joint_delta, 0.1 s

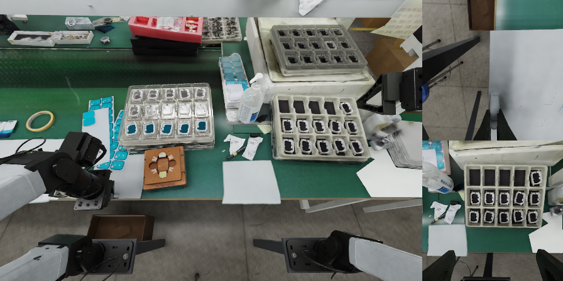R joints -12 78 98 -84 -6 -11, 279 -351 303, 45 1 -89, 0 -100 -1, 92. L joints -3 69 32 -54 0 -95, 154 301 27, -2 0 -100, 100 4 -2, 8. Camera 51 4 568, 48 -1 -88, -1 -100 1

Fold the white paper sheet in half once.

L502533543426506509492
